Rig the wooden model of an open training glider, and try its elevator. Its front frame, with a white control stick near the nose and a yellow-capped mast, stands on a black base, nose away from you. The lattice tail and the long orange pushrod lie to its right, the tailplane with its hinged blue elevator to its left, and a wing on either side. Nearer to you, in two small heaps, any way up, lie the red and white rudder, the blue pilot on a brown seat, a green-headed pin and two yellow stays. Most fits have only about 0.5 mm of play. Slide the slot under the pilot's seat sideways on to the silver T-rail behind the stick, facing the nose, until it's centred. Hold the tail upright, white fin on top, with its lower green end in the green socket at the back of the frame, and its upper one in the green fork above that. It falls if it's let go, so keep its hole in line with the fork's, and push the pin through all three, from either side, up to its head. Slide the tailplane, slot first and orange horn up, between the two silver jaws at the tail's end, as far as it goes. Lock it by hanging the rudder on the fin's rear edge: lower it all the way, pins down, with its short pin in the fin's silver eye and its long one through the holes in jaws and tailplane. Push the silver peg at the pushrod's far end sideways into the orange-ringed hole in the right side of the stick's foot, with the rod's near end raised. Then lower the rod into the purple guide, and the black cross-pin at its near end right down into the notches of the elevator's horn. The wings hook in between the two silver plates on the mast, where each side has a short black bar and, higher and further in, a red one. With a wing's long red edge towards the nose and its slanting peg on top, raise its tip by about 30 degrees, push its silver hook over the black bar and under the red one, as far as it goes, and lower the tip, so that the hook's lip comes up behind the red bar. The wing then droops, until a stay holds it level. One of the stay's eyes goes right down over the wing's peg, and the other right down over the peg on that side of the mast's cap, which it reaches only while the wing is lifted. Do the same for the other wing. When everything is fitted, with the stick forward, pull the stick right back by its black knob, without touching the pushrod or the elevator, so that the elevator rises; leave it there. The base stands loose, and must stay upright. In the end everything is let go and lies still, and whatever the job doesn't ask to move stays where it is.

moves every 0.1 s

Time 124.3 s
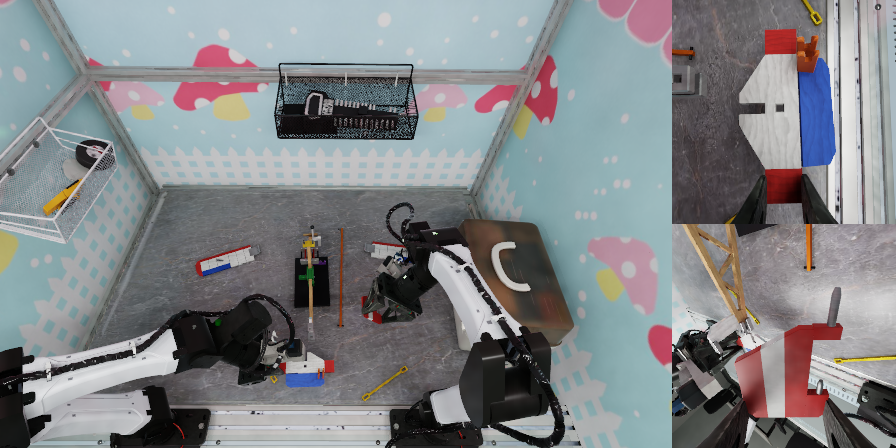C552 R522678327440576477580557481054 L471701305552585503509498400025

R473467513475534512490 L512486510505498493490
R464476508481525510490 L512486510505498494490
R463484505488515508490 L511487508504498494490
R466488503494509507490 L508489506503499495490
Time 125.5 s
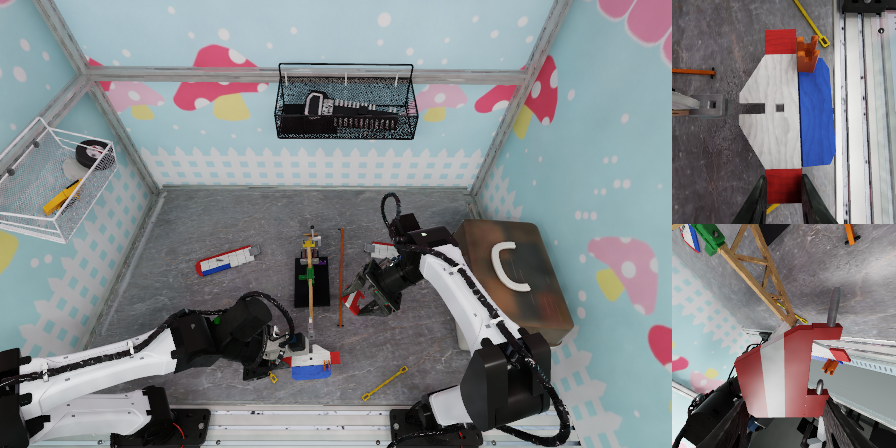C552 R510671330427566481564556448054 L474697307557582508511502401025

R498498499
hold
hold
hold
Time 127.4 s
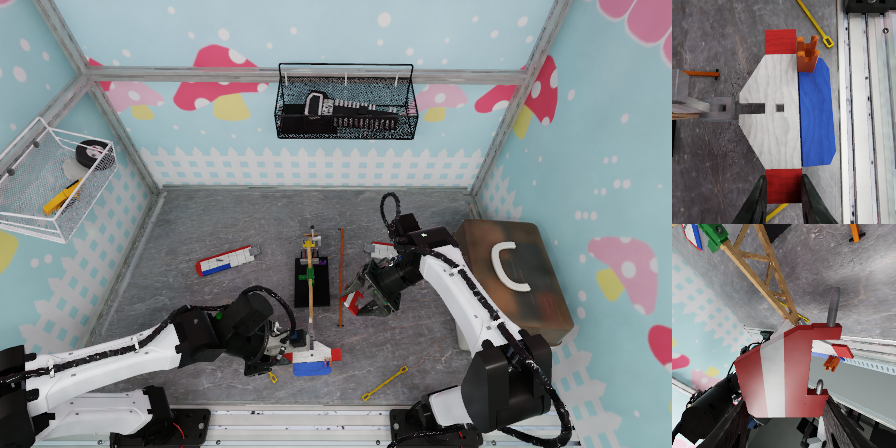C552 R509671329427566482564557449054 L475697309557582507510502401025

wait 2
L500501501
L500501502
L499500503
L500500504
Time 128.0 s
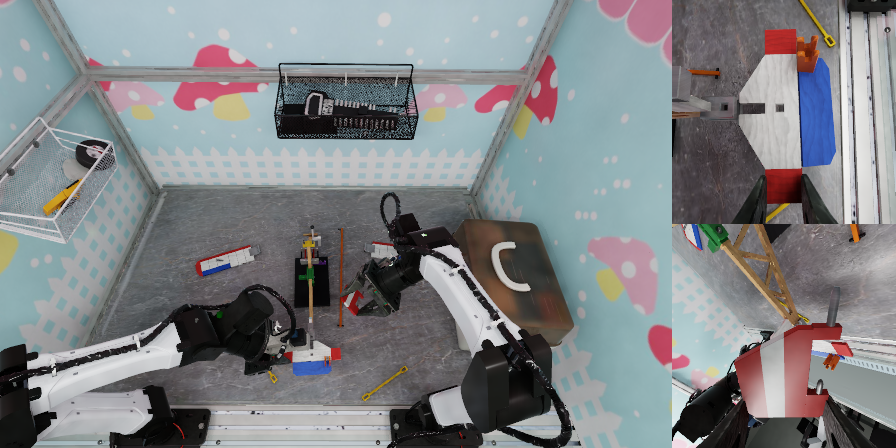C552 R509671329427566482564557449054 L475697310557582507510502401025

L500499504
L500500503
hold
hold
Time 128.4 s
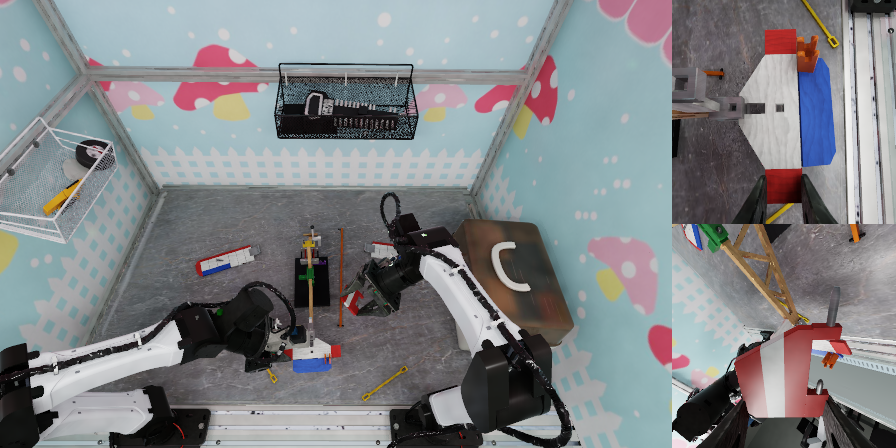C552 R509671329427566482564557449054 L475697311557582507510502401025

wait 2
L499500501
L499500502
L499500503
L500500503
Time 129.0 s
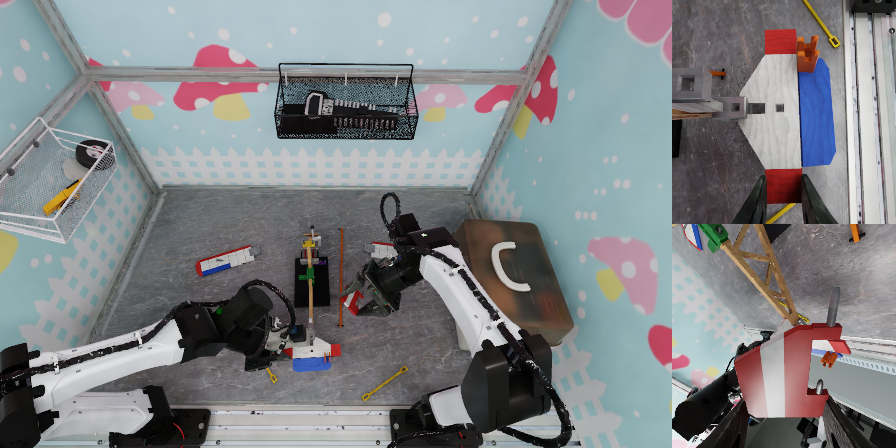C552 R509671329427566482564557449054 L475697312557582507510502401025

L500500504
L499499504499501500490
L499499504
L499500504
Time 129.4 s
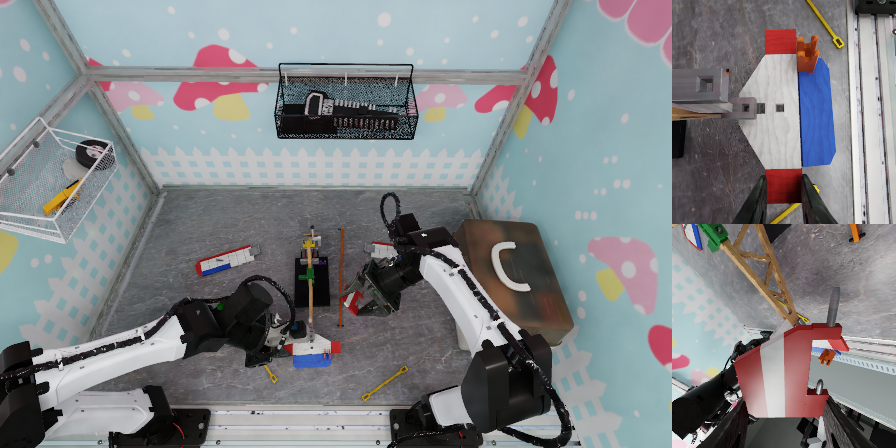C552 R509671329427566482564557449054 L475697314557582507510501401025

L499500503
L499500504
L499500504
L499500505
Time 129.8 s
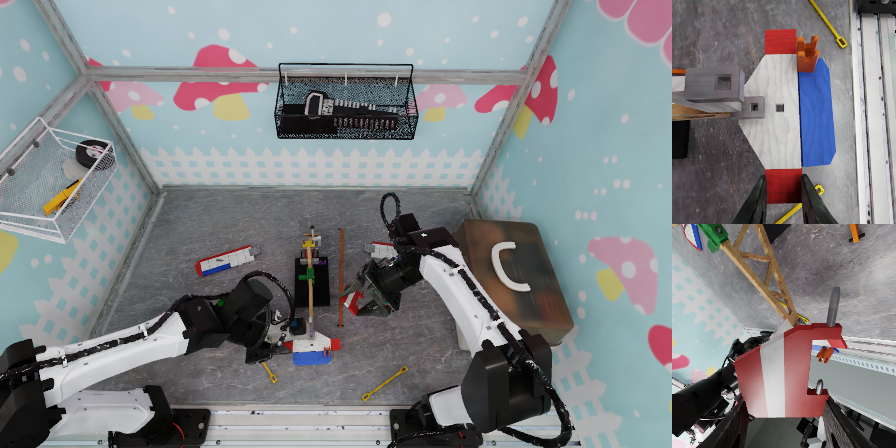C552 R509671329427566482564557449054 L474697315557582506510501400025

L499500503
hold
hold
hold
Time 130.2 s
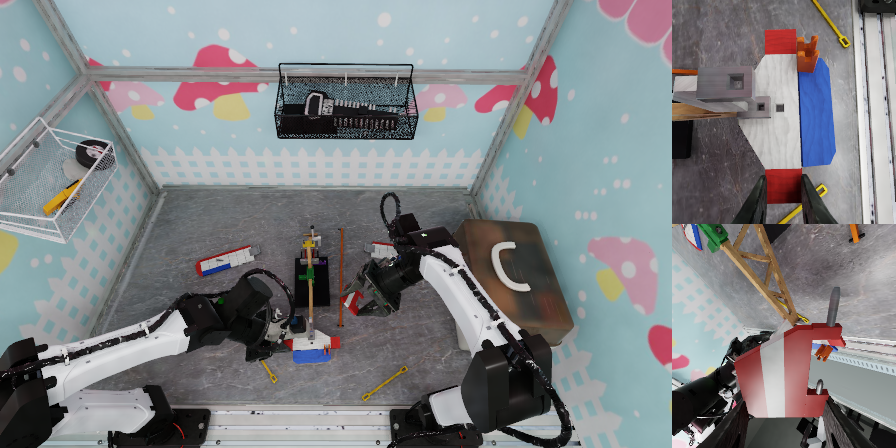C552 R509671329427566482564557449054 L474697316557582507510501400025

hold
L500500500
L500500502
L500500503
L499500505
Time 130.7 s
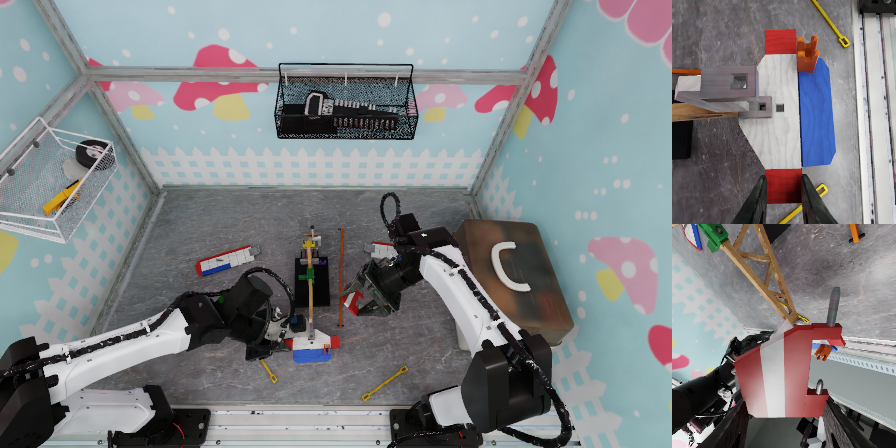C552 R509671329427566482564557449054 L474697317557582506509501400025

L499500505
L499500505
L500501505
L500501505
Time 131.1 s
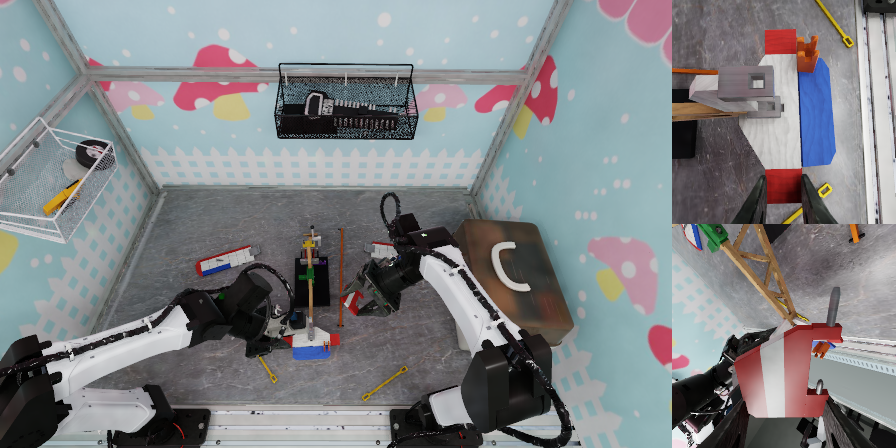C552 R509671329427566482564557449054 L474697318557582506509500400025

L500500505
L499500505500500501490
L499500504
L499501502
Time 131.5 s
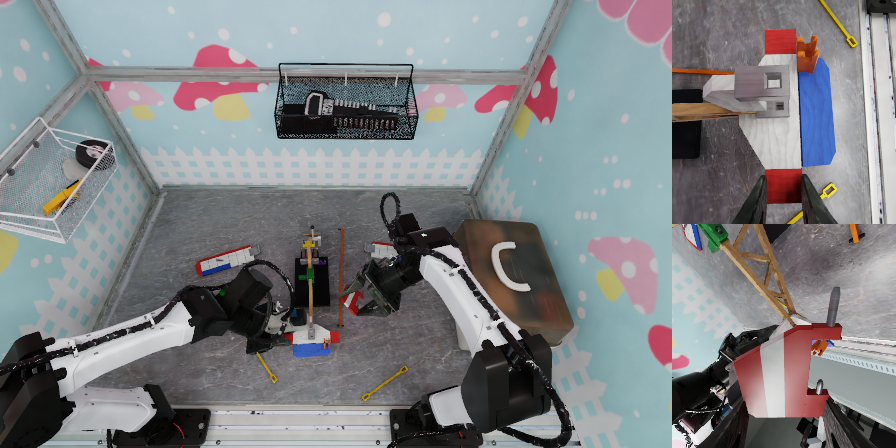C552 R509671329427566482564557449054 L474697320557582506509500400025

hold
hold
hold
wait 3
L499501501501499500520
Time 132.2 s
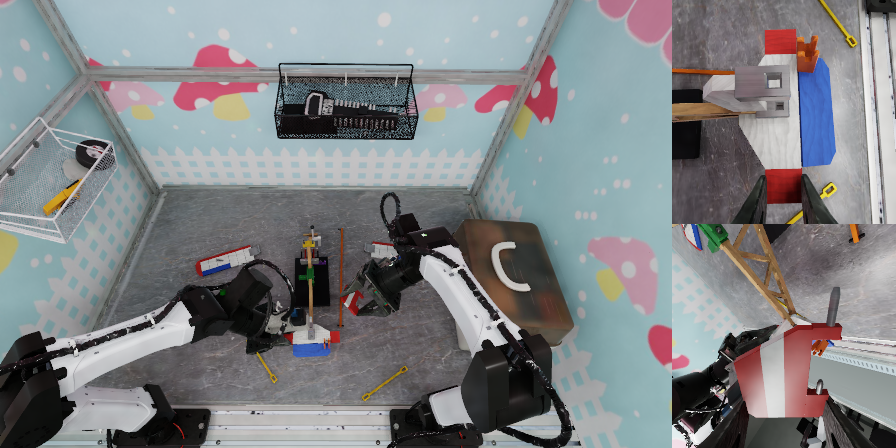C552 R509671329427566482564557449054 L474697320557582505509500400025

L499501501501499500520
L500501501500499500514
hold
hold
hold
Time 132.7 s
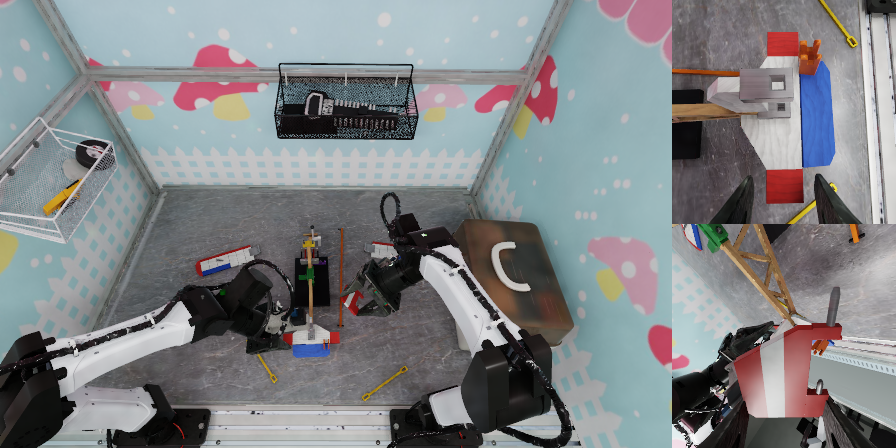C552 R509671329427566482564557449054 L474697320557582506509501400044

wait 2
L499502500
L499502499
L498502499
L498502499
L498502499
L499501499
